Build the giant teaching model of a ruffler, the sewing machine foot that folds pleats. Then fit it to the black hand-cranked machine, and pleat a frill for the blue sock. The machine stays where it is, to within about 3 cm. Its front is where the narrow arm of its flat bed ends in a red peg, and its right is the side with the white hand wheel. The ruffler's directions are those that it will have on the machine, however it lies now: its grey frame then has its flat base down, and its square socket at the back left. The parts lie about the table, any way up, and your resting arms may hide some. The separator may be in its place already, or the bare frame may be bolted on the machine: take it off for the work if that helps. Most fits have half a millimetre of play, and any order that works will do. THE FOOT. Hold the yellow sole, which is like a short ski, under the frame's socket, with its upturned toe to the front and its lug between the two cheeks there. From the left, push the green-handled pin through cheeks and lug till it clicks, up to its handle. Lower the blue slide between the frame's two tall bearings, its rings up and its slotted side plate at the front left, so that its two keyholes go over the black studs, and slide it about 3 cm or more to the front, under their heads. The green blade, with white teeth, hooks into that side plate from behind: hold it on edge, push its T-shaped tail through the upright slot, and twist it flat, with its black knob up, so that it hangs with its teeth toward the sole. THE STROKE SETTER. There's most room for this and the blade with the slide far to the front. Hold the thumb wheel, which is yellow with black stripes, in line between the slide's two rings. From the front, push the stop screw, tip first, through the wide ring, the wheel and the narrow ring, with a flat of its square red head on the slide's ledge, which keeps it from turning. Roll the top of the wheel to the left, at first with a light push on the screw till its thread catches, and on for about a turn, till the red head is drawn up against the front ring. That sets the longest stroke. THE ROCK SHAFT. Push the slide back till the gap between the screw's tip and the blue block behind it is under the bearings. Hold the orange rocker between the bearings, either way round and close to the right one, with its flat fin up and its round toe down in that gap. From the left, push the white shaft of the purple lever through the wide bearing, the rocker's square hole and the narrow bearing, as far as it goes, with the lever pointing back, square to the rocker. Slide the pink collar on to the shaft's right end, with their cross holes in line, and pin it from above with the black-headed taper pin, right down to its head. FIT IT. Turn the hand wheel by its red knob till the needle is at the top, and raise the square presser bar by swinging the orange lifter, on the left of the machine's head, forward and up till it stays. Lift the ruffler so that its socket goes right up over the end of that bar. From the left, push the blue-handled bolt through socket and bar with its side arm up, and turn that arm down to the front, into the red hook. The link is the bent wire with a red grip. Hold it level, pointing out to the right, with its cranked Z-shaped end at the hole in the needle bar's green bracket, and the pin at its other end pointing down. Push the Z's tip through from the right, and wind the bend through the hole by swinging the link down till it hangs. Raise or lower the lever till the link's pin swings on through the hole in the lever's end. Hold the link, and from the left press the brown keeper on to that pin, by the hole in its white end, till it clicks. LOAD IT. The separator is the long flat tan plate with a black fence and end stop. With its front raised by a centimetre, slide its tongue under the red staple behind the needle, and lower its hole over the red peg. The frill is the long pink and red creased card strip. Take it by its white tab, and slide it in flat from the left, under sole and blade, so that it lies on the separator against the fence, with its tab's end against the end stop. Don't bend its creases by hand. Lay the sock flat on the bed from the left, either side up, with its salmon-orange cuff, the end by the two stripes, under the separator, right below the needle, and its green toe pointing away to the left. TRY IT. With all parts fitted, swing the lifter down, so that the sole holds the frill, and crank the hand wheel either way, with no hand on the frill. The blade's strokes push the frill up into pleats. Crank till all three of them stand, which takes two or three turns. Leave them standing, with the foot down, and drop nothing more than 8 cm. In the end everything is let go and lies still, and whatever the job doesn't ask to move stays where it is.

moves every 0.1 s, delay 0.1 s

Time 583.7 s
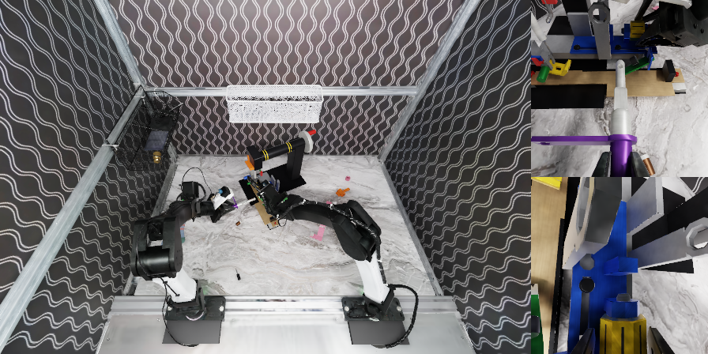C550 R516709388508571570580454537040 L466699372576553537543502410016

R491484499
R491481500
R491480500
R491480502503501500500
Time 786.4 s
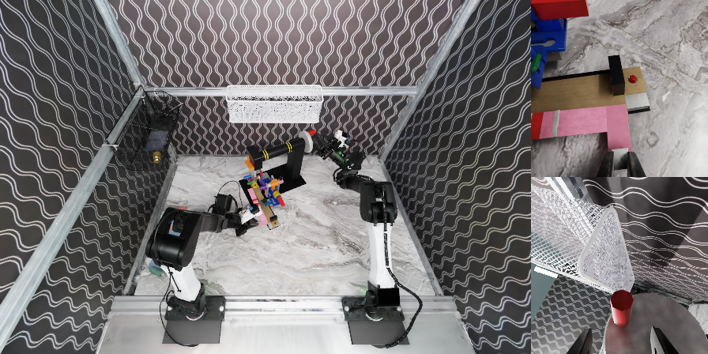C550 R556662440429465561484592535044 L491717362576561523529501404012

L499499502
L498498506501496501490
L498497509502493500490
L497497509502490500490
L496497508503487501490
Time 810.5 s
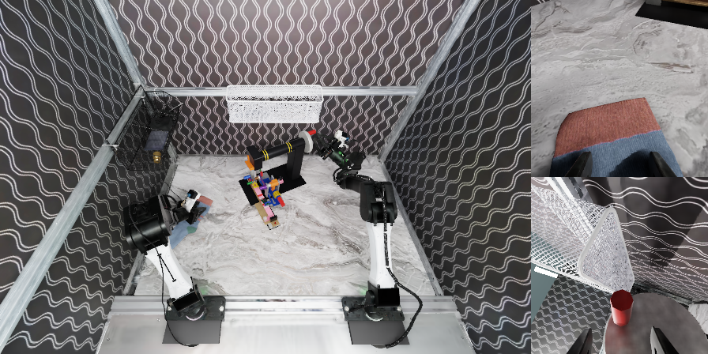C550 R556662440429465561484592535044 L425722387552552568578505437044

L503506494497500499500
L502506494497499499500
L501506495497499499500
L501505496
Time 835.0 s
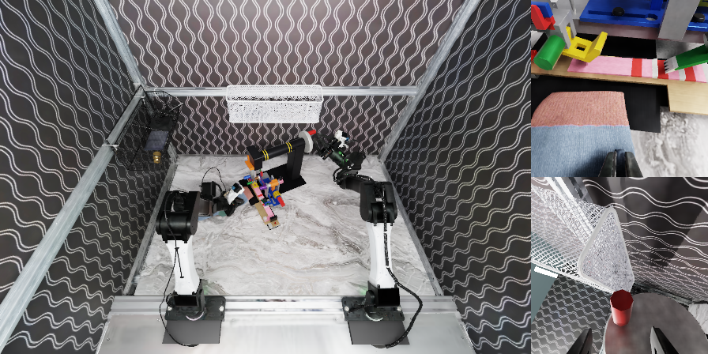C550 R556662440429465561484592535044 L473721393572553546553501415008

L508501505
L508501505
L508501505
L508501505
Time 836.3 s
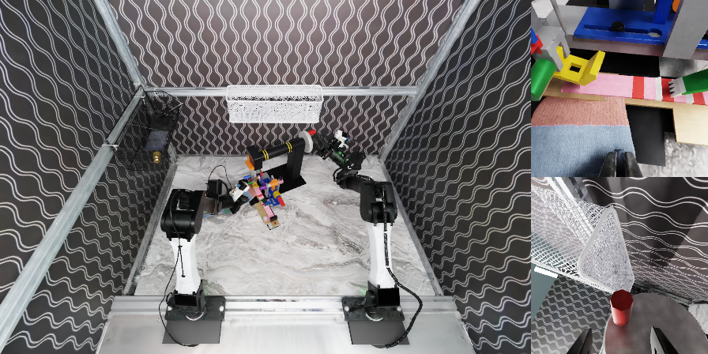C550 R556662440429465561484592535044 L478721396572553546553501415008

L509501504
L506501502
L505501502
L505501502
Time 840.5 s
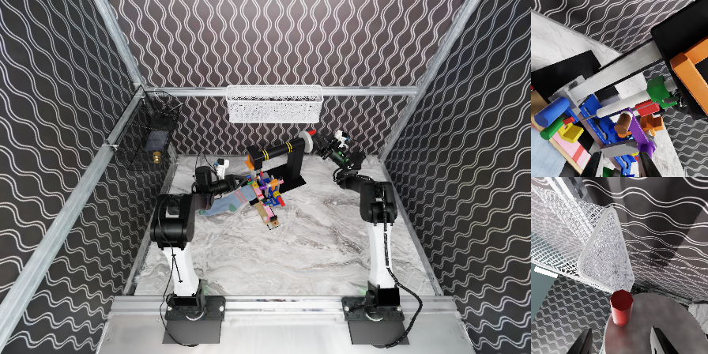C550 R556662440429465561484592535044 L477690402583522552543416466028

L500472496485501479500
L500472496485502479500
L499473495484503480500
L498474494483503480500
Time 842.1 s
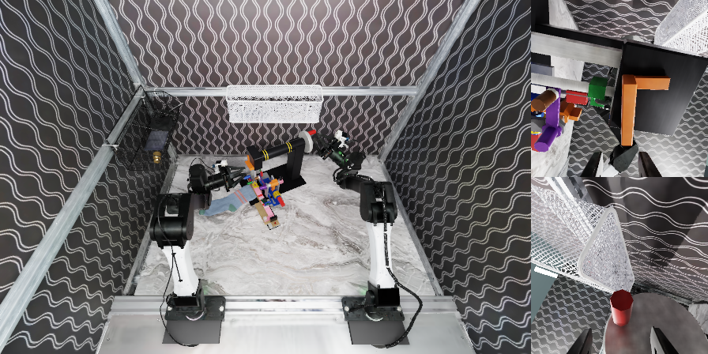C550 R556662440429465561484592535044 L478674400591500543492402517028

L499496499
L500497499
L500497499
L500497500
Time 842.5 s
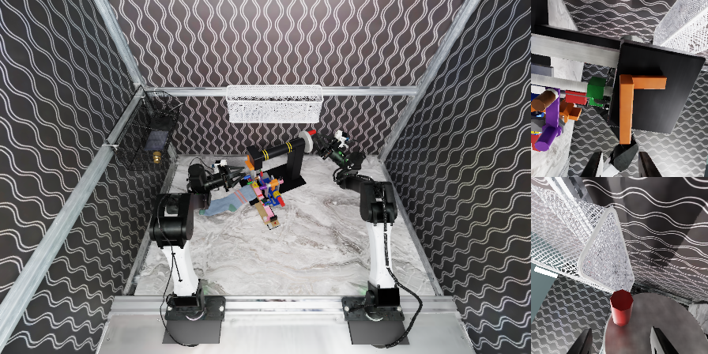C550 R556662440429465561484592535044 L478674400591500542492402517028

L500497500
L500497500
L500498499
L500497499
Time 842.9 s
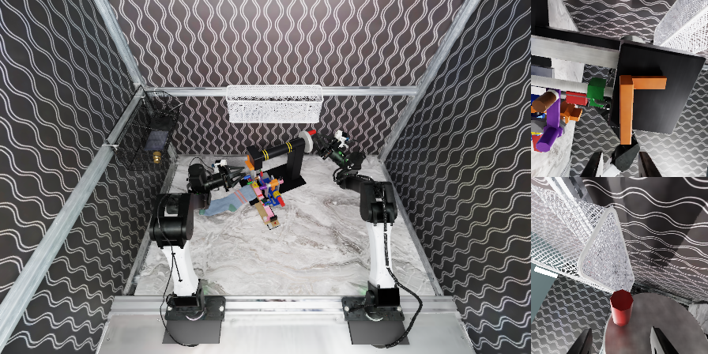C550 R556662440429465561484592535044 L478674400591500542493402516028

L500497499
L500497499
hold
hold
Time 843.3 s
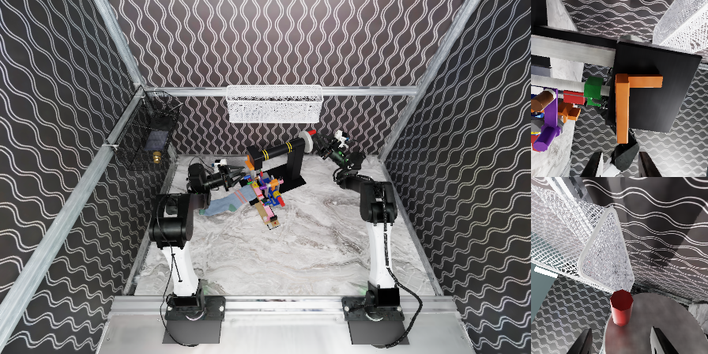C550 R556662440429465561484592535044 L478673400591500542493401515028

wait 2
R497501506498501500500 L504502504499498499500
R495502511497502500500 L507502508498497499500
R490499514497502500500 L512501510498497499500
R488497515 L514501511498497499500
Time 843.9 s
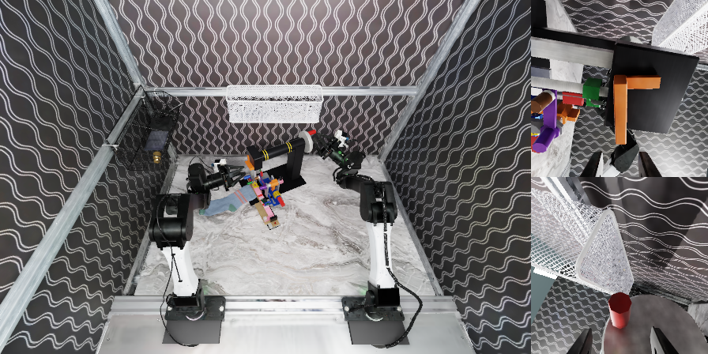C550 R556661441429466561484593534044 L478673400590500543493401515028

R486501515 L515503511497498499500
R488507514497501499500 L513506510496498499500
R493514512496501499500 L508508509496497499500
R494511509497501500500 L507509507496498499500
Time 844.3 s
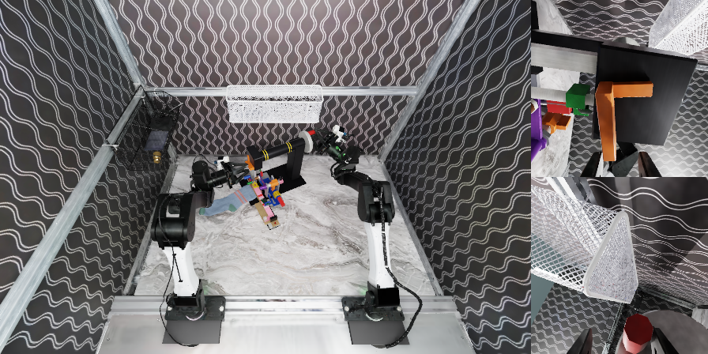C550 R552657443429465561484592535044 L481671402590499544493401514028

R494508508498501500500 L508510506496499499500
R493505507500500500500 L509509505496500499500
R492504506 L511509505497501499500
R493506505 L510509505497501499500
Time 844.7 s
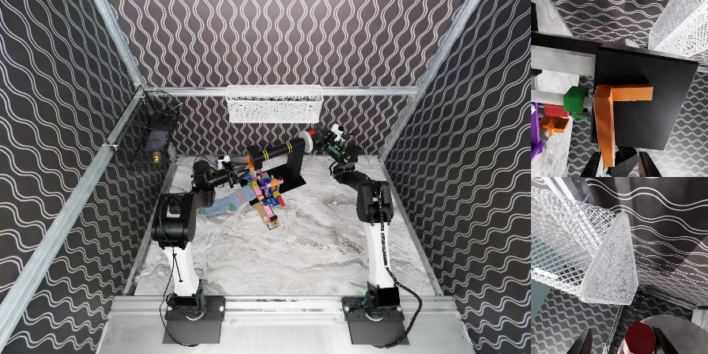C550 R551656444429465561484592535044 L482670402589499545493401514028

R494508505499500500493 L510509505497501499493
R495508505500500500493 L510509505497501499493
R496507504500501500486 L510508505497501499486
R497506503500501500486 L510506505498501499487
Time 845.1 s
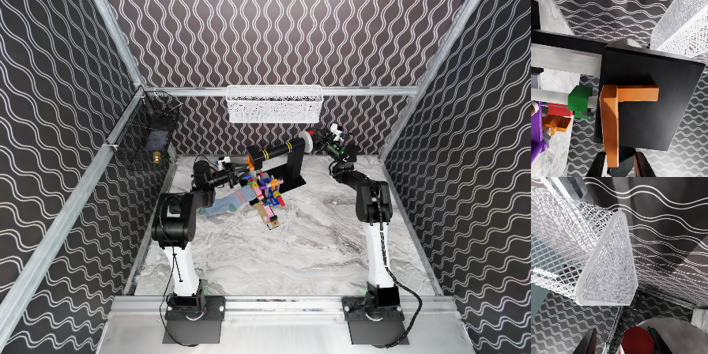C550 R550657445428465561484593534036 L482672402590500545493401516020

R497504502501501500486 L510504505499500499489
R498501501502500500486 L509500505501500499493
R498499500502500500487 L509499506501499499495
R498498499502500500489 L510501505
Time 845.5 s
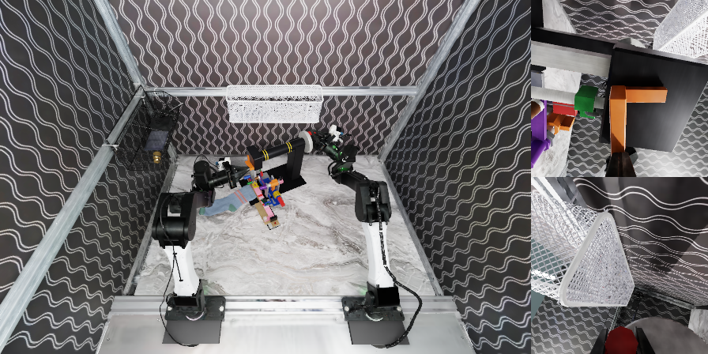C550 R550659446429466561484593533019 L482672402590501544493402517001

R499498499501500500493 L510502505
R499498499502500500493 L510502505
R499498499501500500493 L509502505
R499498499 L509502505
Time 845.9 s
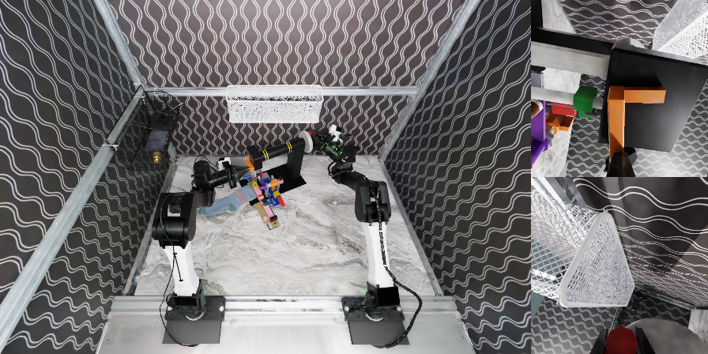C550 R550659446429466561484593534019 L482672403590501544492402517000

R499498499 L509502505
R499498499 L509502505
R499498499 L509502505
R499498499 L509502505
R499498499 L509502505
R499498499 L509502505
R499498499 L509502505
R499498499 L509502505
R499498499 L509502505
L509502505
L509502505
L506502504
L503502503
L501502501
L498502500
L496503499
L495503499
L495502499501499499528
L495504499500499500528
L495505498499499500518
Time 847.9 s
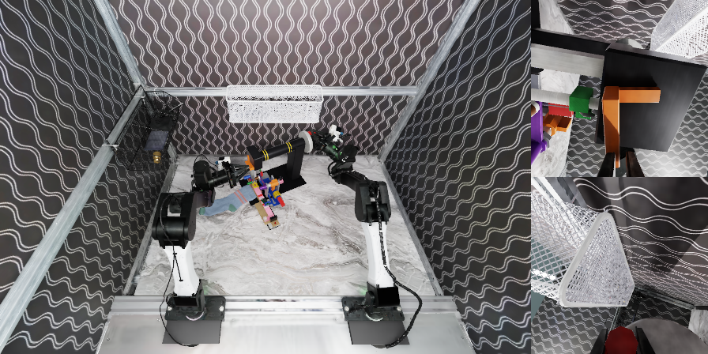C550 R550659446429466561484593534019 L482671403590500544492402515019

L496507498
L496507498
L496507498
L496507498
L497506498
L498504498
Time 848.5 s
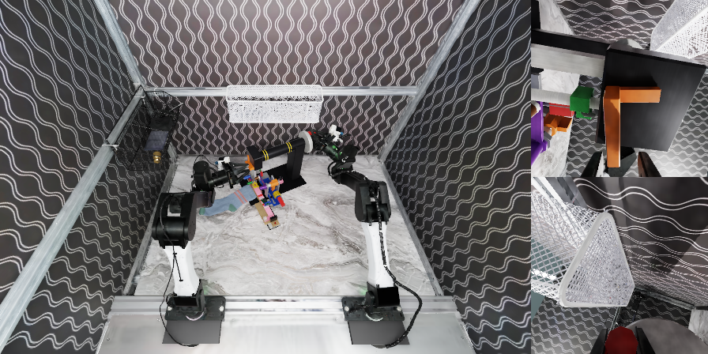C550 R550659446429466561484593534019 L482672403590500544492402516028

L499502499
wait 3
L502500501
L505500502
L507501503
L509500504
L510501506501500499500
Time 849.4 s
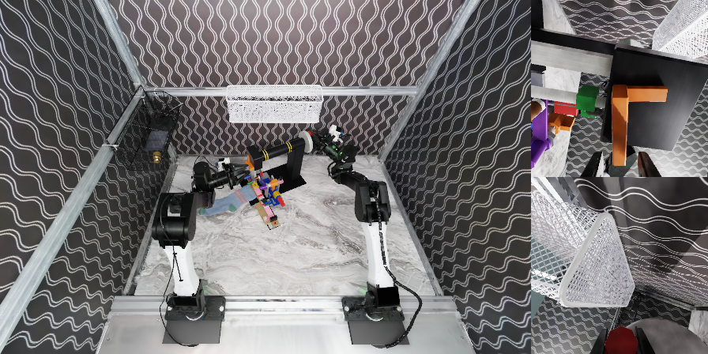C550 R550659446429466562484593534019 L482673402589500545492402517028

L511501506
L508500506
L505498506
L504495505
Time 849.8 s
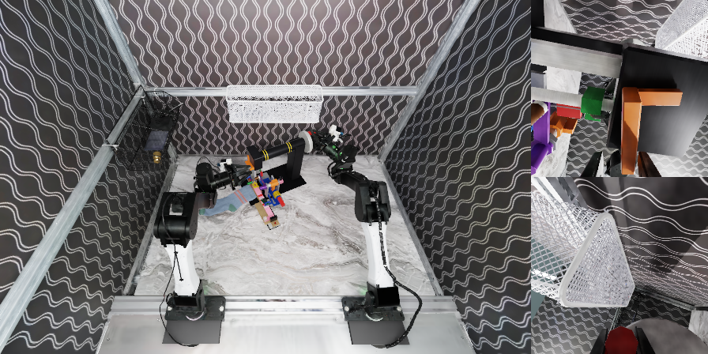C550 R550659446429466562484593534019 L484674402590500544492402517028

L504495505
L504495505
L503496504
L502499502
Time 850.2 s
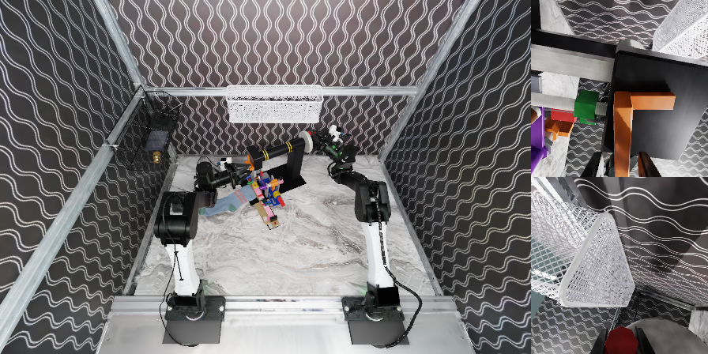C550 R550659446429465562484593534019 L484673403589499545491402516028

hold
hold
hold
L501500500500500500493
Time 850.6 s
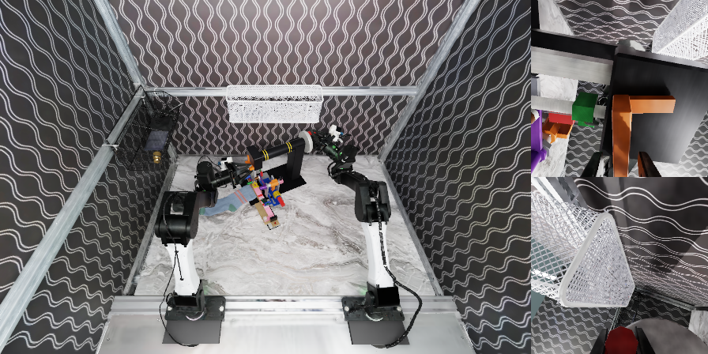C550 R550659446429465562484593534019 L484673404589499545491402516028

L500500500500500500493
L500500500500500500486
L500500500500500500488
L500500500500500500490
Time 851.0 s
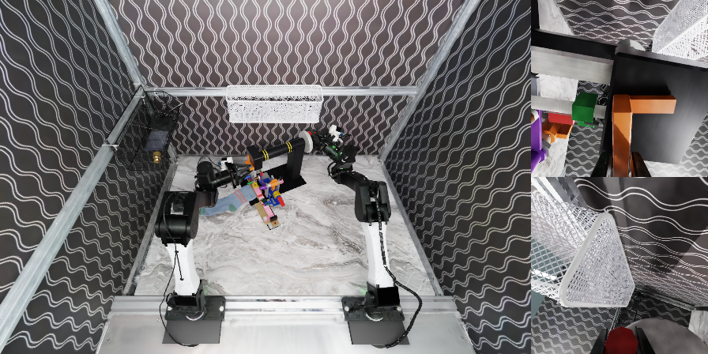C550 R550659446429465562484593534019 L485673404590499545491402516014

L500499500500500500493
L500499500500500500493
L500499500500500500495
hold
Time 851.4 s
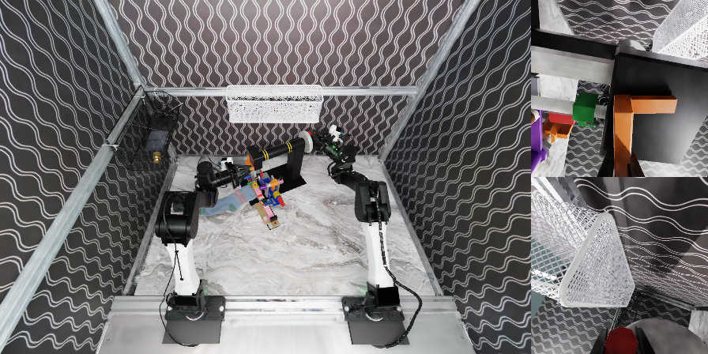C550 R550659446429465562484593534019 L485673404590499545491402516010

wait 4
L500500500507500503491
L500500500513500506491
L500503500519500509491
L500505499523500511491
L500506500526500512491
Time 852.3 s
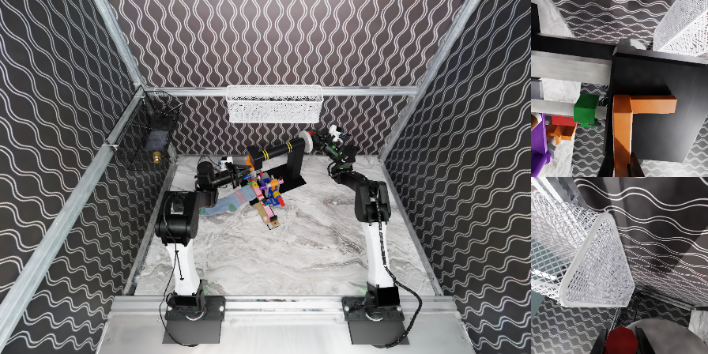C550 R550659446429465562484593534019 L485674404590500544495401510010

L500507500528499513491
L499508501529499513491
L498508501529499513491
L498508501529499513491
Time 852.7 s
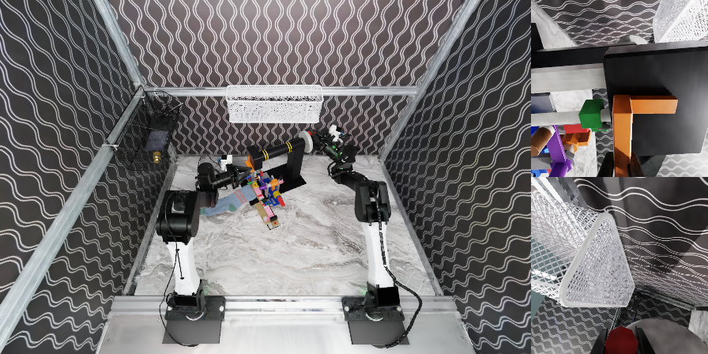C550 R550659446429465562484593534019 L485676404590500543505401491010

L498507502528499513491
L498507502528499513491
L498507502528499512491
L498507503527500512491
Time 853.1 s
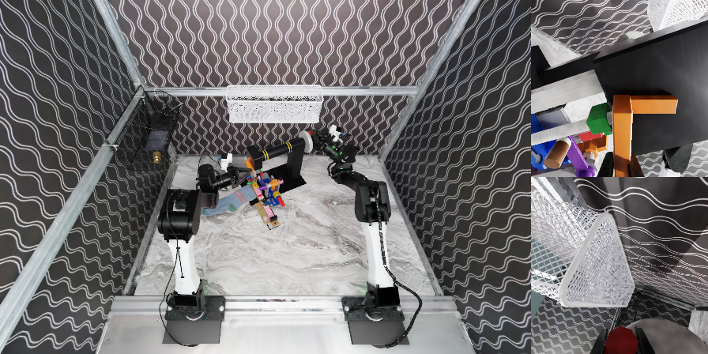C550 R550659446429465562484593534019 L484679404590500543515406469010

L498507503527500512491
L498506503527500512491
L498506504526500512491
L498506504526500512491
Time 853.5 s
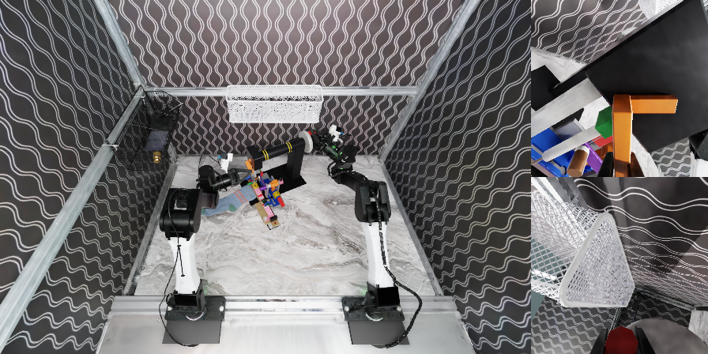C550 R550659446429466562484593534019 L484681405590500543524417449010

L498506504526500512491
L497505505526500512491
L497505505525500512491
L497505505525500512491
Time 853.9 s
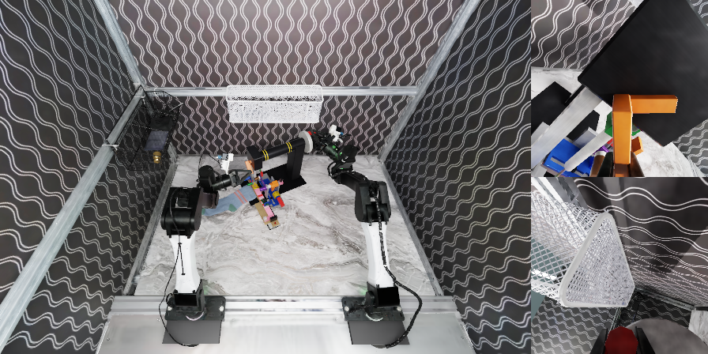C550 R550659446429466562484593534019 L483683407590500543532433433010

L497504505525500512491
L497504505525500512491
L497504506524500512491
L497503506524500512491
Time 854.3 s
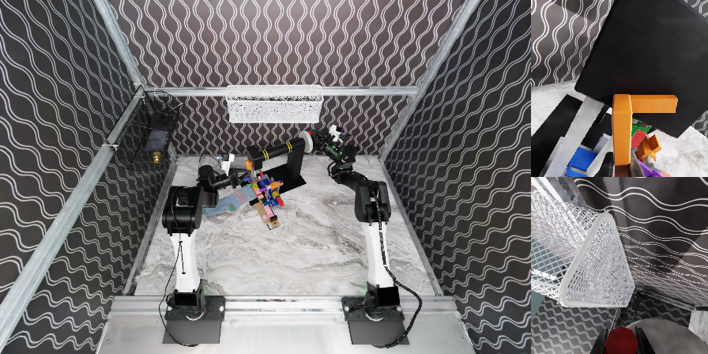C550 R550659446429466562484593534019 L482685409590500543538452421010

L497503506524500512491
L497503506524500512491
L497503506524500512491
L496502506523500512491
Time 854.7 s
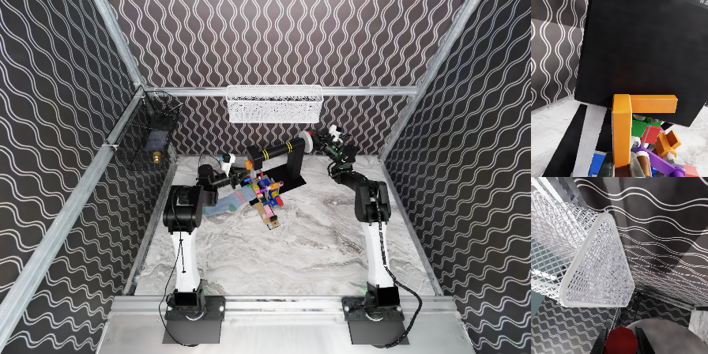C550 R550659446429466562484593534019 L481686411590500543542475413010

L496502506523501512491
L497501505517500509491
L497500504512500506491
L498501502507500503491
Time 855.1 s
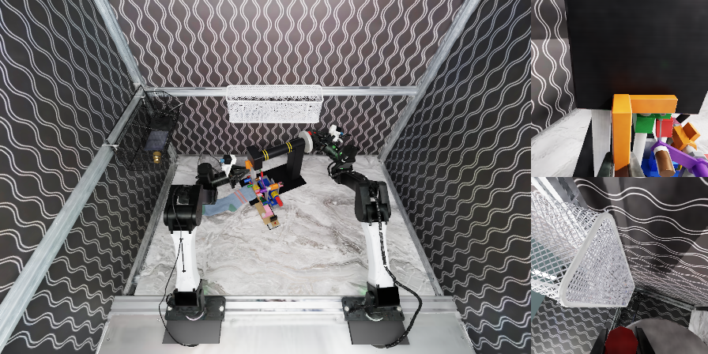C550 R550659446429466562484593534019 L480686413590500543543495410010

L498500502505500502491
L499500501504500502491
L499500501503500501491
L499500501503500501519
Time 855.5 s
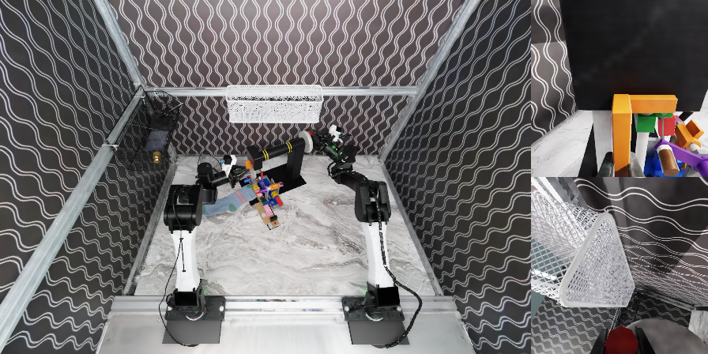C550 R550659446429466562484593534019 L480686413590500543543498410010

L499500501502500501519
L499500501502500501516
L499503499
L499505499
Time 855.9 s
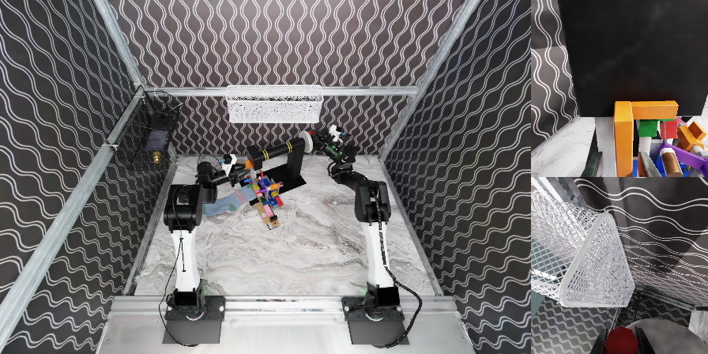C550 R550659446429466562484593534019 L480685414590500543543501410028

L499505499
L495504494499502500500
L490503489500503500500
L482507483500502502500
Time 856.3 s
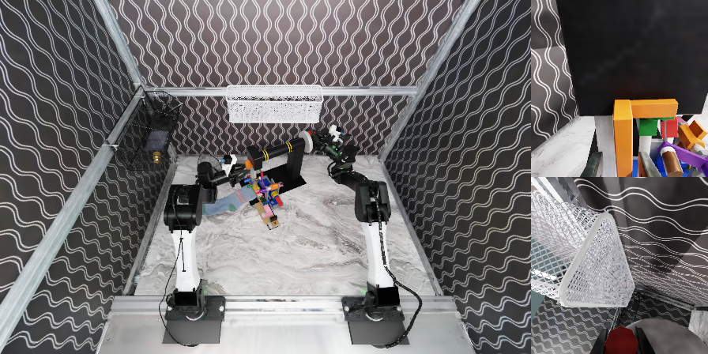C550 R550659446429466562484593534019 L480685414590500543543502410028

L472513479499500503500
L472521476499496506500
L477521475500493508500
L489521472500493509500
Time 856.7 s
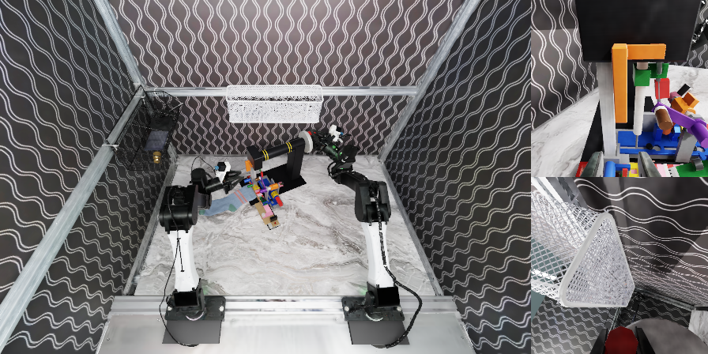C550 R550659446429466562484593534019 L472694408589504546546500411028

L496522473500493509500
L499517479500495507500
L499517482500495507500
L498514484500495506500
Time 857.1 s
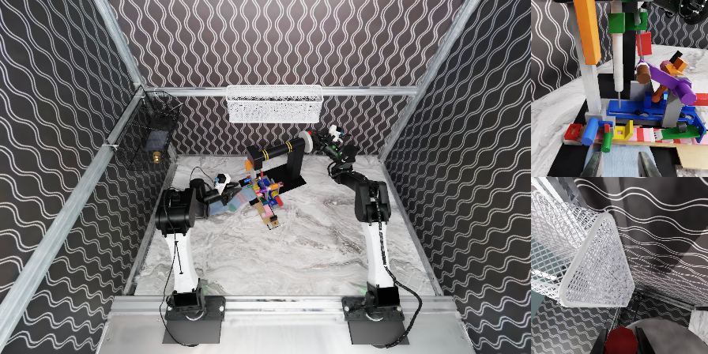C550 R550659446429466562484593534019 L470703400585512551551502414028

L499513484500495506500
L500509486500495505500
L501501491501497504500
L502497492501499502500
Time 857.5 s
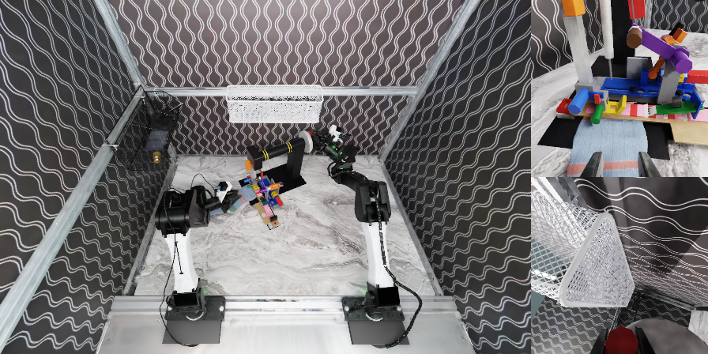C550 R550659446429466562484593534019 L469710396582518554555502416028

L503494492501500501500
L503496490499500500500
L504497489
L504495490499501500500
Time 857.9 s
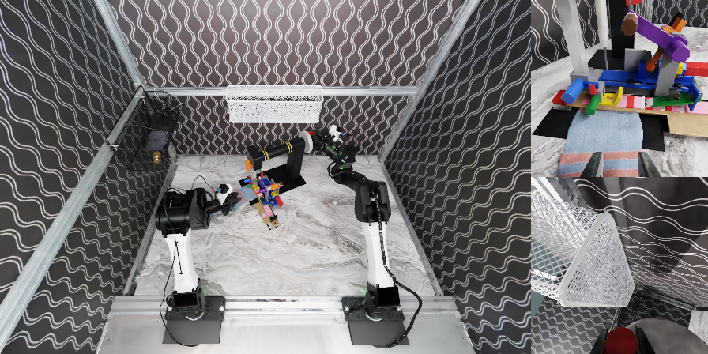C550 R550659446429466562484593534019 L469712394581520555556502417028

L504495490
L504495491499501500500
L504494492
L504492494
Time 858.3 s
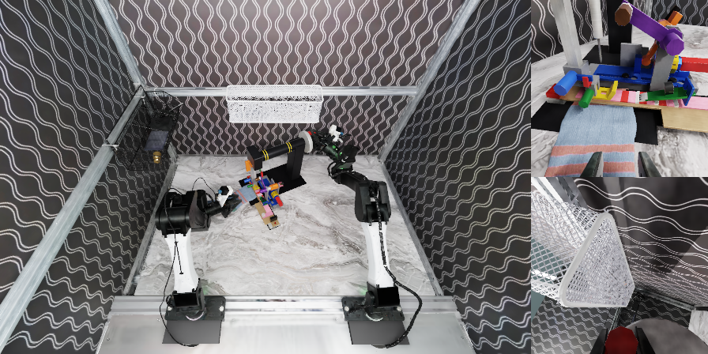C550 R550659446429466562484593534019 L469714392581522554556500417028

L504491495
L503491495
L502493497
L501497498
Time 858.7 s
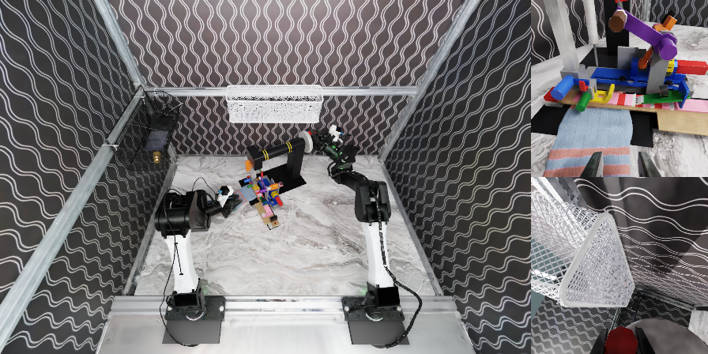C550 R550659446429466562484593534019 L470713391581521554555501417028

L501501498
L501502498
hold
hold
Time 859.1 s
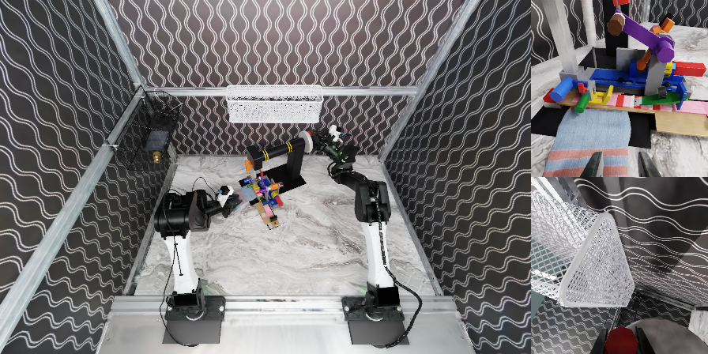C550 R550659446429466562484593534019 L470712391581521554555500417028

hold
hold
R499503503499500500490
R499506507497500500490
R497508510496500500490
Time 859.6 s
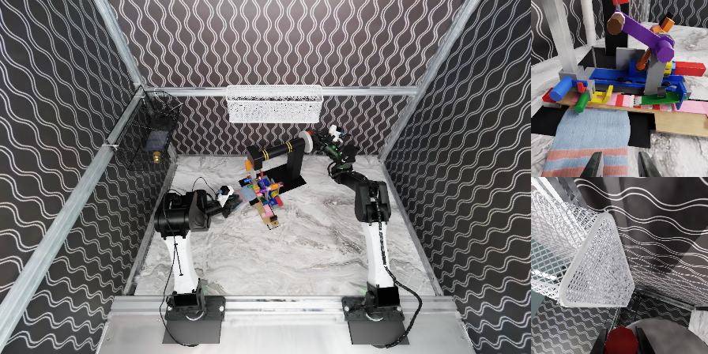C550 R550659446429466562484593534019 L470712391581522554555500417028

R495511513496500500490
R494514514496500500490
R494516514497500501490
R494519514
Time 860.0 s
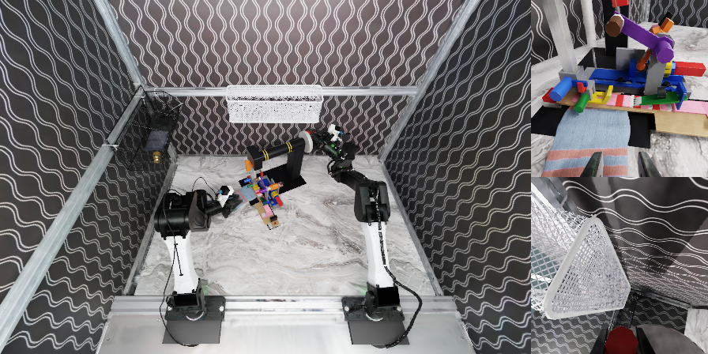C550 R549660448429469563486594530019 L470712391581522554555500417028

R494521514498500502490
R494523514
R495524513
R494526513498499501490
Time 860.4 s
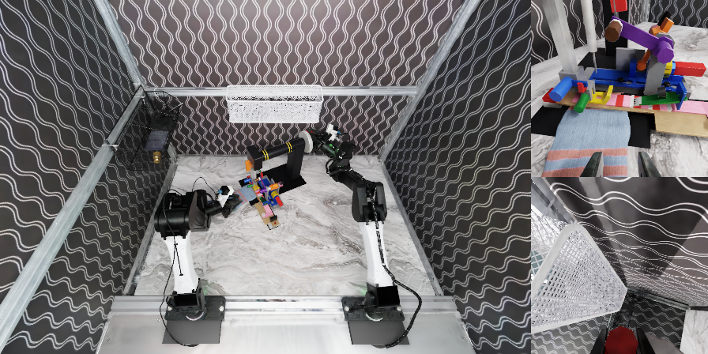C550 R548662451429470563486594530019 L470712391581522554555500417028

R495527512
R495528511
R496528510499499501490
R497530508
